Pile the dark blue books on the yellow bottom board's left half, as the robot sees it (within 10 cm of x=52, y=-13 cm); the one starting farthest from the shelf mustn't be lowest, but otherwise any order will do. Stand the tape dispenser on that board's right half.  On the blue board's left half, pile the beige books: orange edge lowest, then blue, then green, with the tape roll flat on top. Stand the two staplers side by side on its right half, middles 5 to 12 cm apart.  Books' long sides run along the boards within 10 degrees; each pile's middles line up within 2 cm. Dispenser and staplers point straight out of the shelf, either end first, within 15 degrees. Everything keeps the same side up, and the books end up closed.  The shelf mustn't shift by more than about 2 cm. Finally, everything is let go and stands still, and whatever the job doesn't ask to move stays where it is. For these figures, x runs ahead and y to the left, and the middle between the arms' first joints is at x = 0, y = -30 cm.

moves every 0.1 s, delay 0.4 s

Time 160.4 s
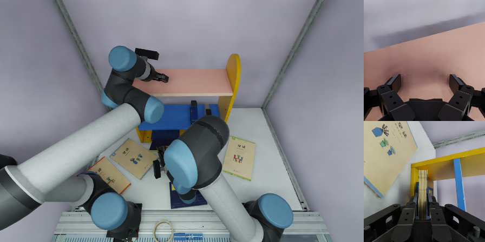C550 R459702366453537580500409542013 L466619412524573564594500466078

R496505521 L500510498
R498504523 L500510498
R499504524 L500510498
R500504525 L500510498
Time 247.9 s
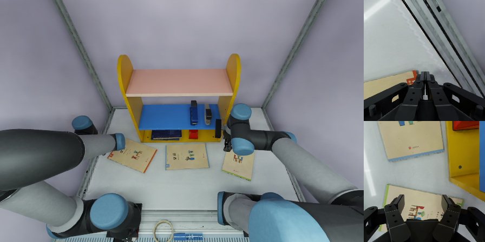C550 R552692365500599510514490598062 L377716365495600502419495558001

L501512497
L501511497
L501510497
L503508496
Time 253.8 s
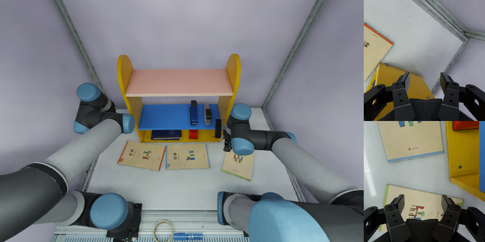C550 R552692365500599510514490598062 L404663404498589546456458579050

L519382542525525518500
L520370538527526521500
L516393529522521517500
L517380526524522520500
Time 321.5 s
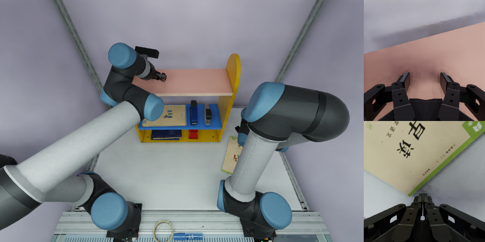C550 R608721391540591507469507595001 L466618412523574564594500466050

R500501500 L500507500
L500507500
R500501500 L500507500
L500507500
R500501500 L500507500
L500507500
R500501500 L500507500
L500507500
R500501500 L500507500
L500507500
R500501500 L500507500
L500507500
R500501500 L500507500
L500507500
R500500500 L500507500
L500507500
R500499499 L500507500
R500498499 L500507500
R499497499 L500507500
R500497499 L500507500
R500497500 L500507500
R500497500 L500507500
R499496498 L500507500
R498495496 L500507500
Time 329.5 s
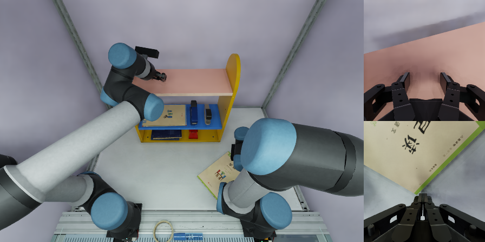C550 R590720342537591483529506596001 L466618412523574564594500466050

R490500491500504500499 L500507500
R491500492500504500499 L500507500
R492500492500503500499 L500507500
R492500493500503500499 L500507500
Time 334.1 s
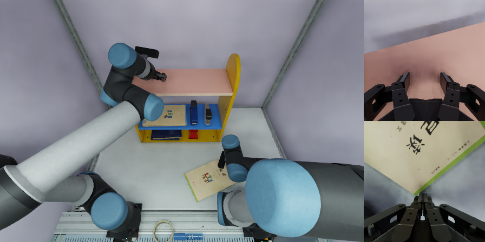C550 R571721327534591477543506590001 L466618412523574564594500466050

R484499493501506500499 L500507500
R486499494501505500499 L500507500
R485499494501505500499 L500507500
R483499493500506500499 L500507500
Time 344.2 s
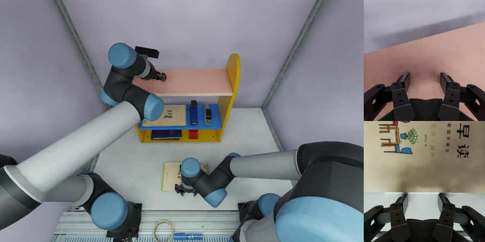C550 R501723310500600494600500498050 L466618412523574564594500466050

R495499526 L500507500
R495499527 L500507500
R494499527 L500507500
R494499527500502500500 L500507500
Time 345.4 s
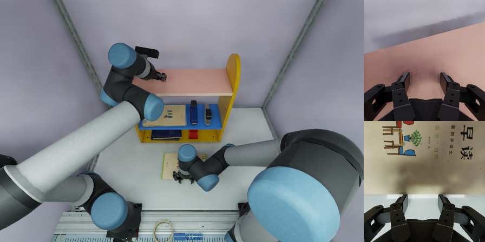C550 R498723327500600494600500496050 L466618412523574564594500466050

R498499527501499500500 L500507500
R498499527 L500507500
R498499527 L500507500
R498499527501498500500 L500507500
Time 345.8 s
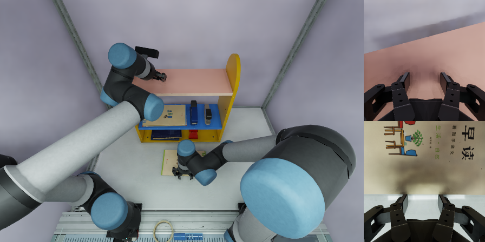C550 R497723332500600494600500496050 L466618412523574564594500466050

R498499527 L500507500
R499499527 L500507500
R499499522 L500507500
R500494514 L500507500
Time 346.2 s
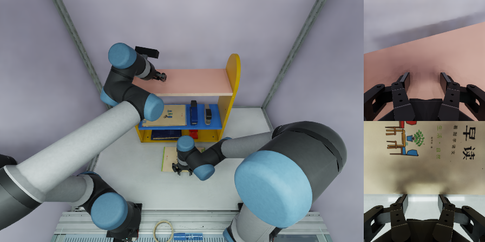C550 R497723338500600495600500497050 L466618412523574564594500466050

R500490507 L500507500
R500472500500500500534 L500507500
R500455497500500500534 L500507500
R500458497500500500534 L500507500
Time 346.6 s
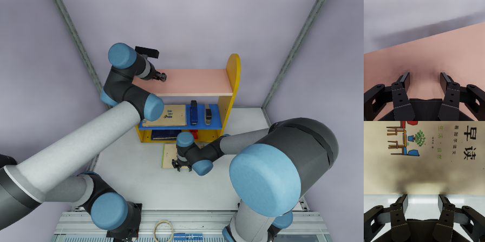C550 R496723343500600495600500498050 L466618412523574564594500466050

R499467498500500500534 L500507500
R499478500500500500526 L500507500
R499487501501500500512 L500507500
R499492502 L500507500
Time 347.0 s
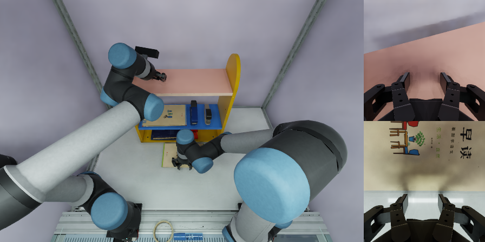C550 R497717343500600494600500498058 L466618412523574564594500466050

R499495502 L500507500
R499496502 L500507500
R499498502 L500507500
L500507500
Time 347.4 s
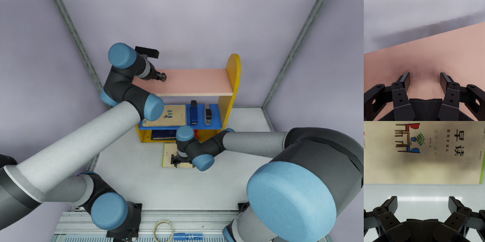C550 R497713342500600494600500498084 L466618412523574564594500466050

L500507500
L500507500
L500507500
L500507500
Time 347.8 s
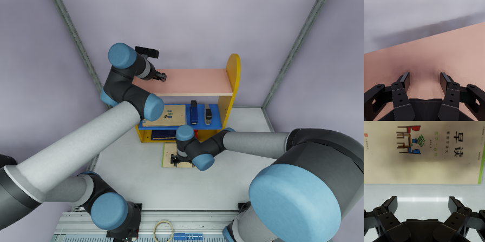C550 R496711343500600495600500498084 L466618412523574564594500466050

R500501500500499500500 L500507500
R500502501500496500500 L500507500
R500502502500492500500 L500507500
R500503504501486501500 L500507500
R499503506502480501500 L500507500
R499503508502474501500 L500507500
R499504509503469501500 L500507500
R499505510503465501500 L500507500
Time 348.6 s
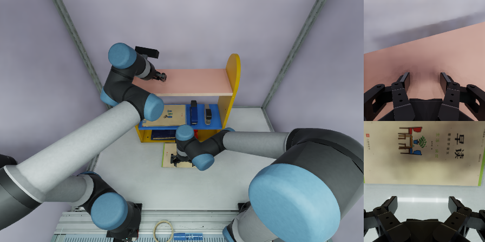C550 R496712343500600495600500502084 L466618412523574564594500466050

R498505512504461500500 L500507500
R498505513504458500500 L500507500
R498505514505456499500 L500507500
R498505514505455499500 L500507500
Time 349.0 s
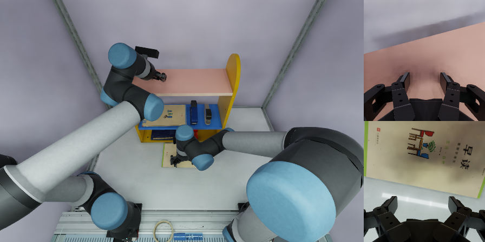C550 R496712345500600498597501524084 L466618412523574564594500466050

R498505514505454499500 L500507500
R498505514505454498500 L500507500
R498505513505455498500 L500507500
R498505513504457498500 L500507500
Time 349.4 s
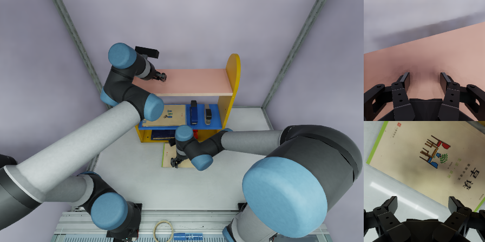C550 R495713348500600501583499556084 L466618412523574564594500466050

R498505512504459497500 L500507500
R498504511504463497500 L500507500
R498504510504467497500 L500507500
R499503508503472497500 L500507500
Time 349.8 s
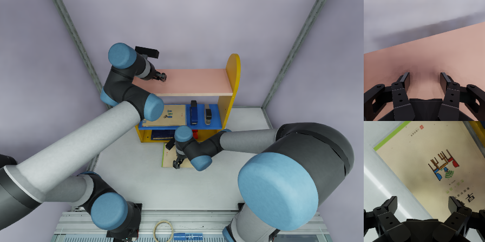C550 R495714352500600506556495583084 L466618412523574564594500466050

R499503506502477498500 L500507500
R499502505502483498500 L500507500
R499501503501489499500 L500507500
R500501502501494499500 L500507500
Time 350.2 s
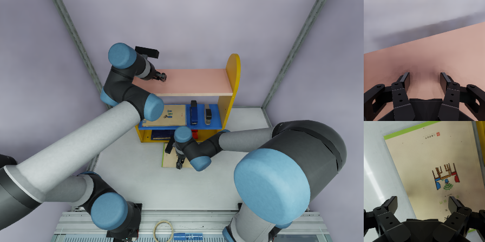C550 R494715354500600509529491595084 L466618412523574564594500466050

R500501501500497500500 L500507500
L500507500
L500507500
L500507500
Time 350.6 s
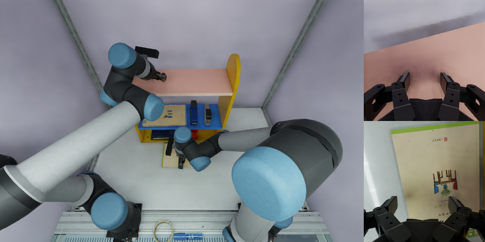C550 R494716355500599511516490598084 L466618412523574564594500466050

L500507500
L500507500
L500507500
R500505499 L500507500
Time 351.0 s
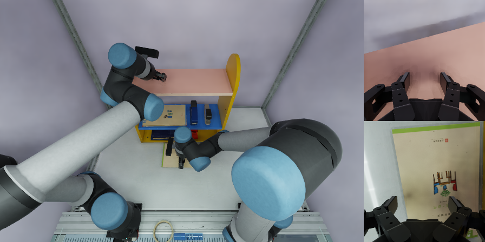C550 R494716355500599511514490598084 L466618412523574564594500466050

R500510499 L500507500
R500513499 L500507500
R500516498 L500507500
R500517498 L500507500
R500517498 L500507500
R500516498 L500507500
R501515498 L500507500
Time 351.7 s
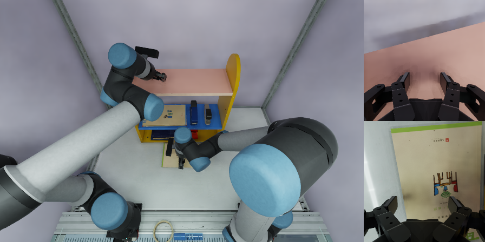C550 R494718356500599510514490598084 L466618412523574564594500466050

R501513498 L500507500
R501510500 L500507500
R501507502 L500507500
R501505504 L500507500
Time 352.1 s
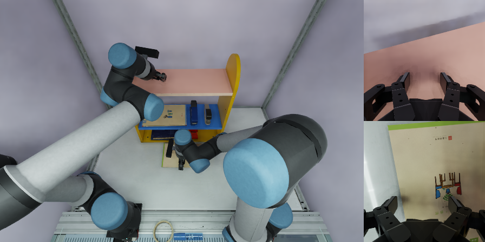C550 R494722356500599511515490598084 L466618412523574564594500466050

R501503505 L500507500
R500501506 L500507500
R500500506 L500507500
R499500506 L500507500
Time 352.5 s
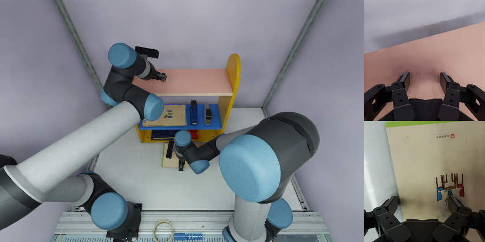C550 R494724356500599510515490598084 L466618412523574564594500466050

R499500506 L500507500
R500500505 L500507500
R500500504 L500507500
R501500504 L500507500
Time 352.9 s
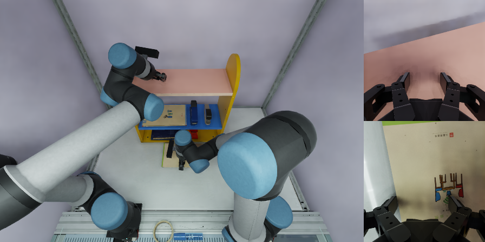C550 R494724357500599510515490598084 L466618412523574564594500466050

R501499504 L500507500
R501499504 L500507500
R502499504 L500507500
R502499504 L500507500
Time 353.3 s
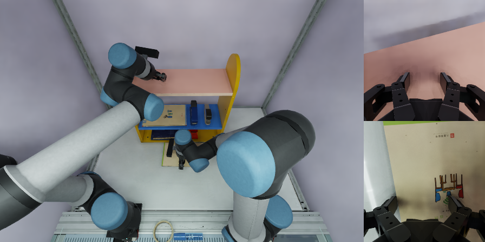C550 R494724358500599510515490598084 L466618412523574564594500466050

R502500504 L500507500
R502500505 L500507500
R501499505 L500507500
R500499505 L500507500
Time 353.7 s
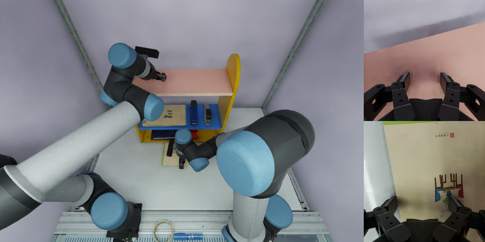C550 R494724359500599510514490598084 L466618412523574564594500466050

R500498505 L500507500
R500498504 L500507500
R500498504 L500507500
R500498504 L500507500
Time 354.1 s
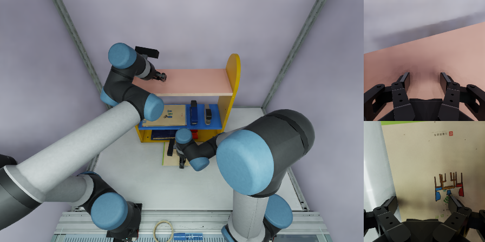C550 R495725360500599510514490598084 L466618412523574564594500466050

R500498504 L500507500
R500498504 L500507500
R500498504 L500507500
R500498504 L500507500
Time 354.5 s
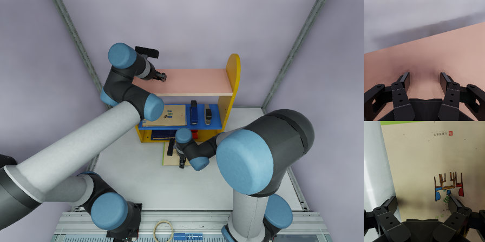C550 R495725360500600509514491599084 L466618412523574564594500466050

R500498504 L500507500
R500498504 L500507500
R500498505 L500507500
R500496505 L500507500
R500495505 L500507500
R500493505 L500507500
R500491505 L500507500
R500490505501500505500 L500507500
R499489506501499510500 L500507500
R499490506502499516500 L500507500
R498491506502498520500 L500507500
R498491506502498522500 L500507500
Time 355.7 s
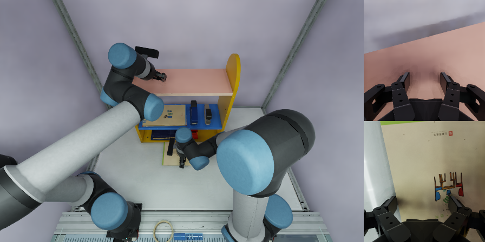C550 R495724360500600509514491599084 L466618412523574564594500466050

R498491506502498524500 L500507500
R497491506503497525500 L500507500
R497491506503496525500 L500507500
R495491506504494524500 L500507500
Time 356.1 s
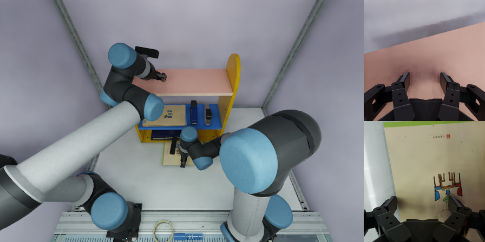C550 R495723360487599508514494599084 L466618412523574564594500466050

R493491506505492523500 L500507500
R491489505510490516500 L500507500
R490487505515489510500 L500507500
R491485504520490505500 L500507500
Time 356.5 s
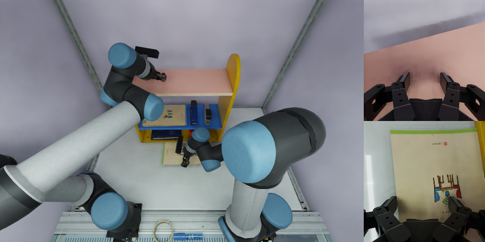C550 R494722360467594508512496599084 L466618412523574564594500466050

R493484503524492502500 L500507500
R496483502526495501500 L500507500
R497483502528497500500 L500507500
R498483501529498500500 L500507500
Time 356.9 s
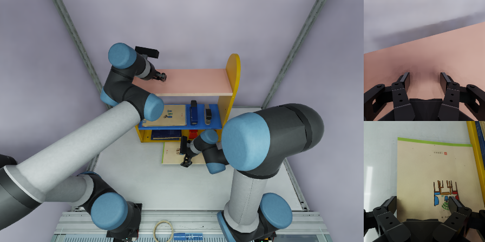C550 R492720360455588512505489599084 L466618412523574564594500466050

R499483499530499500500 L500507500
R500482499531500500500 L500507500
R500482498531500501500 L500507500
R500482497531500501500 L500507500
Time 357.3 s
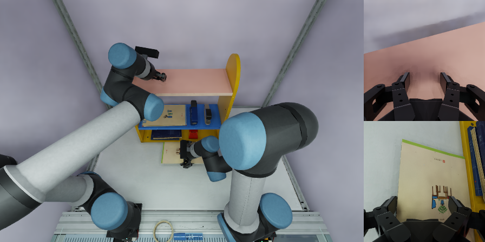C550 R491717360453584528500469595084 L466618412523574564594500466050

R500482496530500501500 L500507500
R501482496530501500500 L500507500
R501482495530501500500 L500507500
R501483495529501500500 L500507500
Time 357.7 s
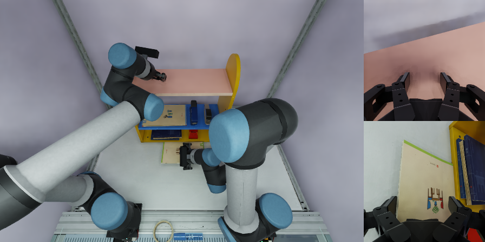C550 R491714360453575547500446584084 L466618412523574564594500466050

R501484495527500500500 L500507500
R501487497525500500500 L500507500
R501489499523500500500 L500507500
R502493500517500500500 L500507500
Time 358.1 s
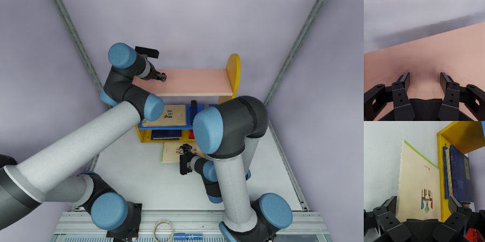C550 R491709359453560565500427568084 L466618412523574564594500466050

R504496500512500500500 L500507500
R506498500507500500500 L500507500
R506500500504500500500 L500507500
R507500500 L500507500
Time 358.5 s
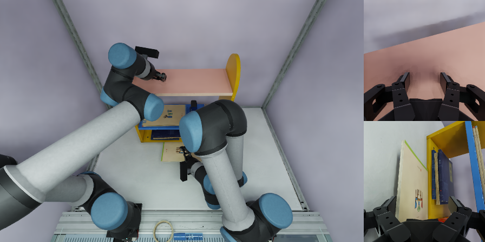C550 R491707359453546575500415552084 L466618412523574564594500466050

R506501500 L500507500
R506501500 L500507500
R506501500 L500507500
R506501499 L500507500
